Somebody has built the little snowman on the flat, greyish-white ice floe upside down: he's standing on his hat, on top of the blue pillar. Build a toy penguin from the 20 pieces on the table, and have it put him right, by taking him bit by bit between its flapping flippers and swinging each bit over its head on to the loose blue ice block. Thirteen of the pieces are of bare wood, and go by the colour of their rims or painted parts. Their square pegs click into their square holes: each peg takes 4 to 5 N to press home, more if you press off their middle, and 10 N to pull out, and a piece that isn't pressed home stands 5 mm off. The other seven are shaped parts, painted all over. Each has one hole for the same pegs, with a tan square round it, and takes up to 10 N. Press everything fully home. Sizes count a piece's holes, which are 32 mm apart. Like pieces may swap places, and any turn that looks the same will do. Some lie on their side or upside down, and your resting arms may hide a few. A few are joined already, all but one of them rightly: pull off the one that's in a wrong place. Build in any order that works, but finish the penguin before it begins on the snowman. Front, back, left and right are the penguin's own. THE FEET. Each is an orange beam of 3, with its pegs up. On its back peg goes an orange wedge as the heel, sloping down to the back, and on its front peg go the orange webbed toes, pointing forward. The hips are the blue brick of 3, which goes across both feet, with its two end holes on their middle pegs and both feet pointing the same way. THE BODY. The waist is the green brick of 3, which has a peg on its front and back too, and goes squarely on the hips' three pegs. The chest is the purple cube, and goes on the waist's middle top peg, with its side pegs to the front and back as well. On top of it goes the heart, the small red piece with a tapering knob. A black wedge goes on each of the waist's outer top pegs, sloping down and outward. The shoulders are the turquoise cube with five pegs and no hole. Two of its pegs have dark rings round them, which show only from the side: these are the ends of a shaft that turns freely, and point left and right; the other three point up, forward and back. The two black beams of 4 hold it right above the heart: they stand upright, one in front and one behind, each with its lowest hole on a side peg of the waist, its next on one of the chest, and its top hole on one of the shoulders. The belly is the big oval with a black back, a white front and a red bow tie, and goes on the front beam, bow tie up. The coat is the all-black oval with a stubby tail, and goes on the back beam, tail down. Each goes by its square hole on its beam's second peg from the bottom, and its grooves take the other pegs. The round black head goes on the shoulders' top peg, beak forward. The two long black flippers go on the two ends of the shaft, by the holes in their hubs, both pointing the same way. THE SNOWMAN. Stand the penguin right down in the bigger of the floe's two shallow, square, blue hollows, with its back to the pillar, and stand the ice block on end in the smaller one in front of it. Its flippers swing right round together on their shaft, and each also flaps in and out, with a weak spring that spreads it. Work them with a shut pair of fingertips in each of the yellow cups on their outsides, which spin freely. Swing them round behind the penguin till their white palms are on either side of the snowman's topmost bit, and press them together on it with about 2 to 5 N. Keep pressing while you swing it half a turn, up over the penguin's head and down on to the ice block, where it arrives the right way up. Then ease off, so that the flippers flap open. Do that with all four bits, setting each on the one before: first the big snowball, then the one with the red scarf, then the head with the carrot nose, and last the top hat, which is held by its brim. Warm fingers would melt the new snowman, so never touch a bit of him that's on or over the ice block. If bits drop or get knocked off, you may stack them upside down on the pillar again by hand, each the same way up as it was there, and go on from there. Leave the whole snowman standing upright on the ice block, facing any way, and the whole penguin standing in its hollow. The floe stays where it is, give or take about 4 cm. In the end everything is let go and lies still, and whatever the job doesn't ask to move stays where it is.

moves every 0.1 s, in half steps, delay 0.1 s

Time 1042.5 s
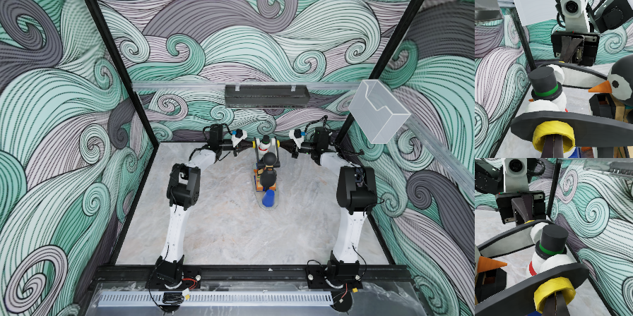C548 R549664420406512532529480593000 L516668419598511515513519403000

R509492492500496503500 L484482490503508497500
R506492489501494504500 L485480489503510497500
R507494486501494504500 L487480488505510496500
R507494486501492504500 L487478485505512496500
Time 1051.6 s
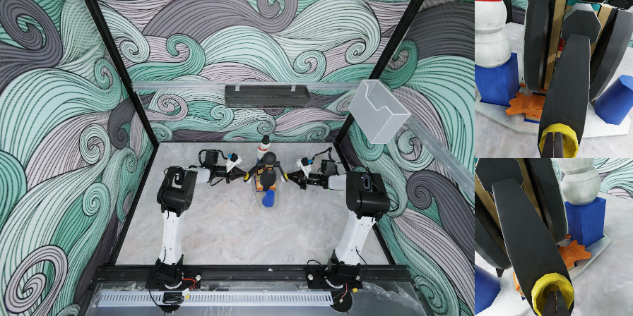C548 R562698396410525535540522589000 L508696395595528511516483403000

L500518494
L500518494
L498518494
R507494499500502500500 L492510494
R514488501501504502500 L488506492496498498500
R527478501504508502500 L475496490499494498500
R537472503506510500500 L461484489499492498500
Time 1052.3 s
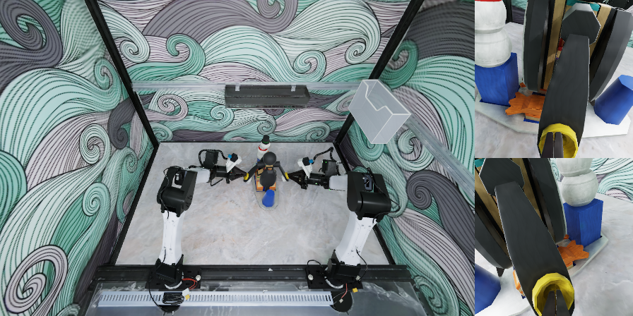C548 R564696396410525536542521589000 L508696395595528511517483403000

R547464502510512499514 L446474496502488499514
R554458504511514498509 L441470499503486497510
R557454501511516498540 L435472495502484499540
R559454501511516498540 L432474492500484497540
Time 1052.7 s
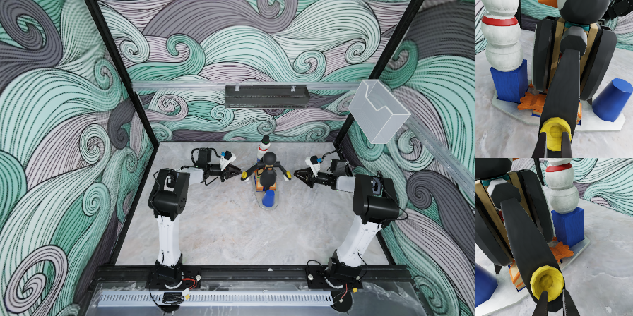C548 R572690396414524544548516586018 L500689395595527518522486404018

R549462502509512498540 L444482496500486497540
R538474501507510499524 L456490495499490498524
R518488500503504500513 L476506494496494498513
R506496500 L489516494494498500500
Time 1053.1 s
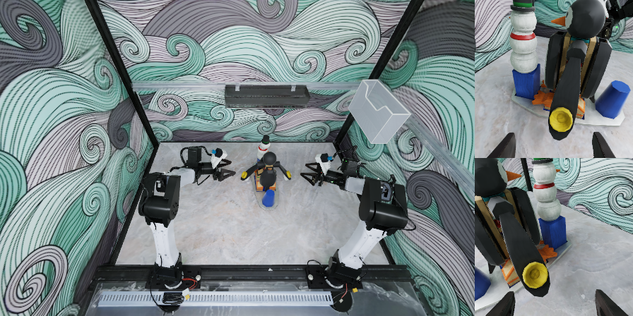C548 R580684396418522552555511583069 L491683395593525526529489405068

L493522492493500498500
L495520494493500498500
L495520494493500498500
L495520494493500498500
L495520494493500498500
L495520494493500498500
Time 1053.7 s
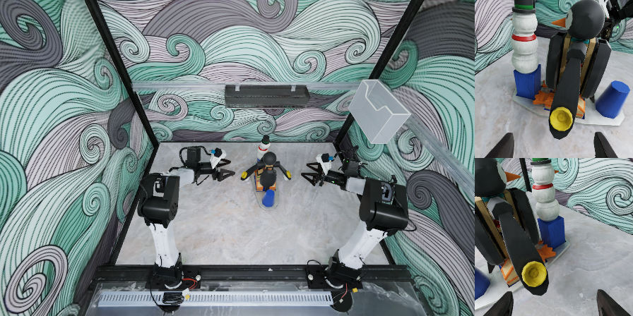C548 R581684396418522553556511582070 L491682395593525526530489405070

L496518495
L497514497
L502510499
L502510499
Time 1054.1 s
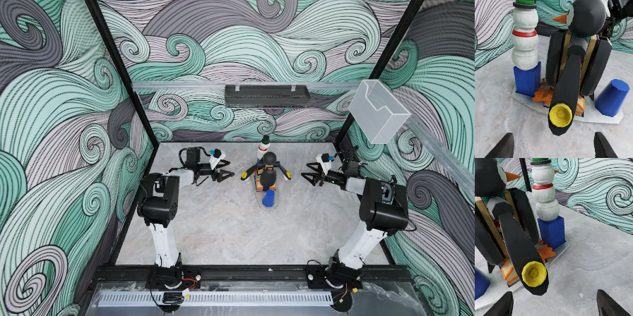C548 R581684396418522553556511582070 L490683394593526527530488405070

L500510497
L500510497
L500510497
L502510499
L502510499
L502510499
L502510499
L502510499
L502512499
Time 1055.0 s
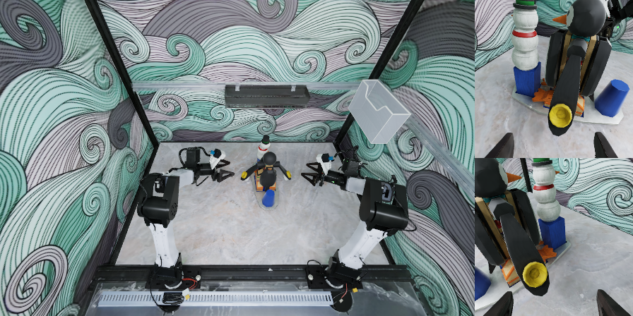C548 R581684396418522552555511583070 L490683394593525526530488405070

L502512499
L502512499
L502510499
L502510499
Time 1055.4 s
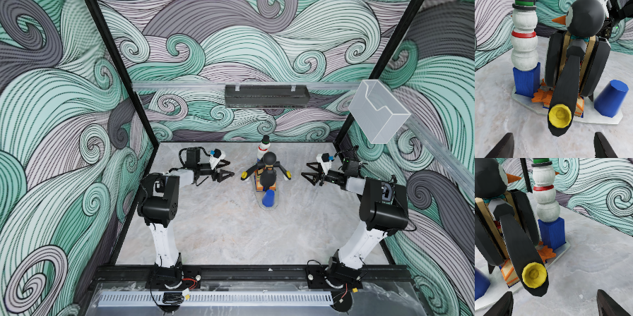C548 R581684396418521552555510583070 L490683394593525526530488405070

L500510500
L500510500
L500510500
L500510500
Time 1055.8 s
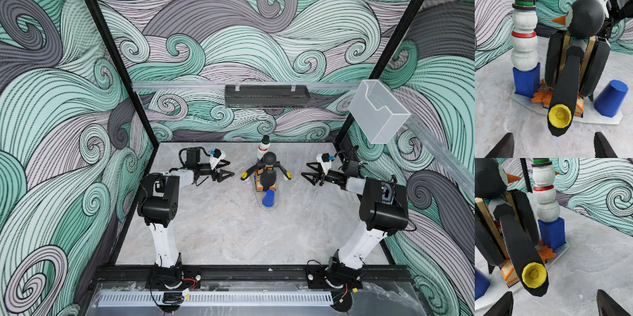C548 R581684396418521552555510583070 L490683394593525526530488405070

L500512500
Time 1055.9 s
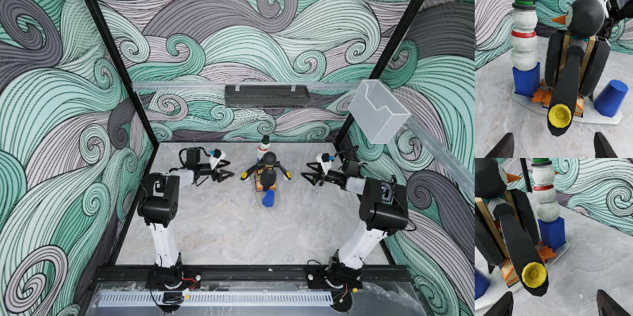C548 R581684396418522552555511583070 L490683394593525526530488405070

done
